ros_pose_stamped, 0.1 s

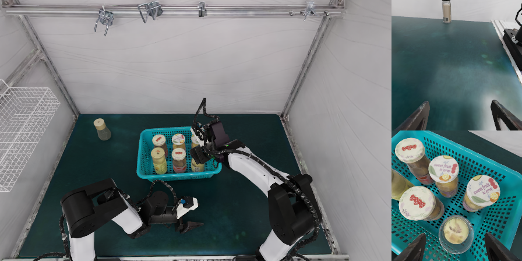R 393 -79 166, 55 39 -74, 57 -82 -1, 71. L 173 -72 56, 12 -93 -34, -99 -15 4, 72. Camera -127 -50 895, 65 -2 -76, -1 -100 1
right_pose: {position: {x: 0.3928, y: -0.0788, z: 0.1657}, orientation: {x: -0.891, y: -0.277, z: -0.342, w: 0.114}}
right_gripper: {position: 0.0707}
left_pose: {position: {x: 0.1734, y: -0.0718, z: 0.0564}, orientation: {x: 0.626, y: -0.526, z: 0.426, w: 0.388}}
left_gripper: {position: 0.0721}

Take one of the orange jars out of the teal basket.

right_pose: {position: {x: 0.3808, y: -0.0901, z: 0.2072}, orientation: {x: -0.894, y: -0.277, z: -0.333, w: 0.116}}
right_gripper: {position: 0.0794}
left_pose: {position: {x: 0.1770, y: -0.0777, z: 0.0719}, orientation: {x: 0.606, y: -0.522, z: 0.453, w: 0.394}}
left_gripper: {position: 0.0722}
